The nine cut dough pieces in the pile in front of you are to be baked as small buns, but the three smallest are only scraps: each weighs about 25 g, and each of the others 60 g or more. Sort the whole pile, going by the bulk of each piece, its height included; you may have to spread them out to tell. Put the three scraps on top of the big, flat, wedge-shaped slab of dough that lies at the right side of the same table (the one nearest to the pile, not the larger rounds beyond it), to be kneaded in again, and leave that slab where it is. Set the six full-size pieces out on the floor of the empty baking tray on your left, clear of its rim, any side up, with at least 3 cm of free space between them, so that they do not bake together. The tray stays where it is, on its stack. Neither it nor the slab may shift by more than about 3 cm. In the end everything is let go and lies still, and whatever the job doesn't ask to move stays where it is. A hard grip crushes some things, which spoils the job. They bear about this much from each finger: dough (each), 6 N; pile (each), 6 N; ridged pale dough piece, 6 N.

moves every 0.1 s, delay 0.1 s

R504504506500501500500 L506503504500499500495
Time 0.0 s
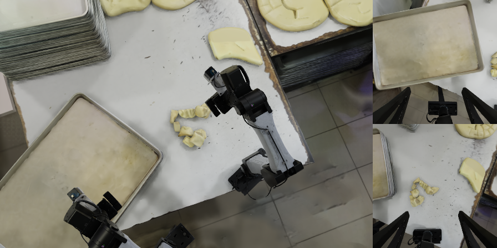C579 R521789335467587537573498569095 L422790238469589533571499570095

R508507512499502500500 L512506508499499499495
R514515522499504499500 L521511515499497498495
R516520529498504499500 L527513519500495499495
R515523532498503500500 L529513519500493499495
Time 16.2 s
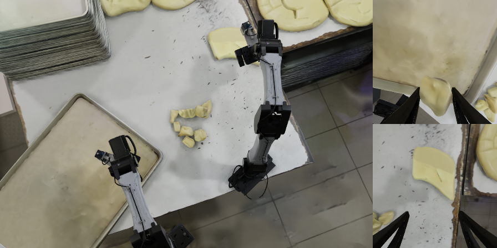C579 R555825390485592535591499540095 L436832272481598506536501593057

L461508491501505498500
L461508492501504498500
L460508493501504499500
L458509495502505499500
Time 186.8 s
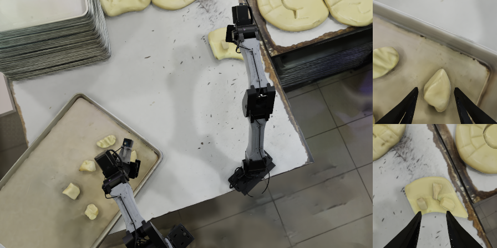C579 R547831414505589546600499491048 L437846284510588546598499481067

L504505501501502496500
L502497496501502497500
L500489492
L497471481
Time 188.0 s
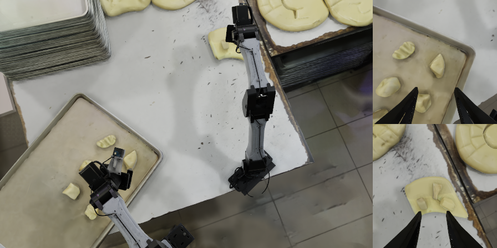C579 R547831414505589546600499491048 L434827273513587547598496480067

L502491498
L502491498
L501491499
L501492499
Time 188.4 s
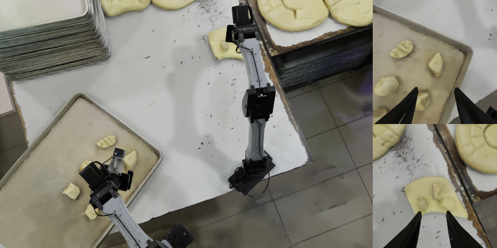C579 R547831414505589546600499491048 L435827272514588546598494480067

L501494499
L501496499
L500496500
L500497500
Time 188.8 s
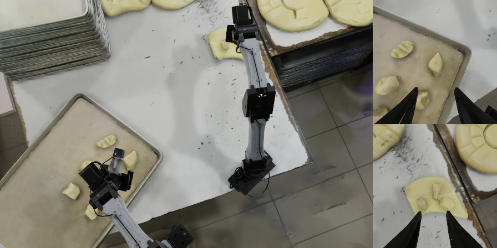C579 R547831414505589546600499491048 L435826272515588546598494480067

hold
hold
hold
hold
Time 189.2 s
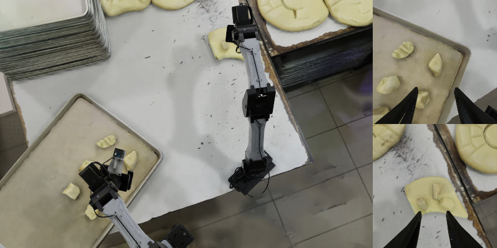C579 R547831414505589546600499491048 L435825272514587546598495480067

hold
hold
hold
hold
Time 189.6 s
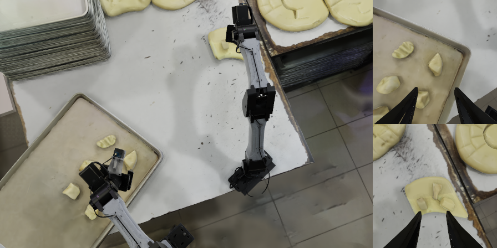C579 R547831414505589546600499491048 L435825272514587546598495480067

hold
hold
hold
hold
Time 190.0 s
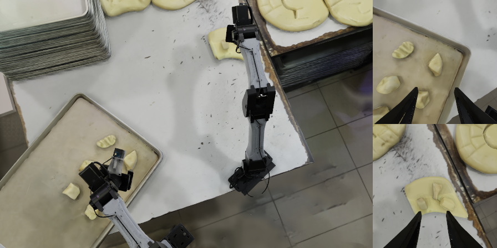C579 R547831414505589546600499491048 L435825272514587546598495480067

hold
hold
hold
hold
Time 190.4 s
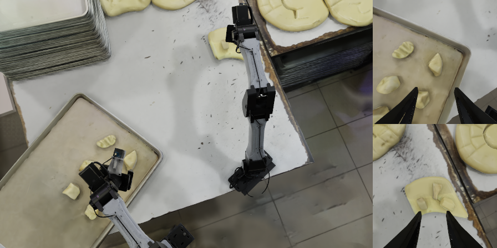C579 R547831414505589546600499491048 L435825272514587546598495480067

done
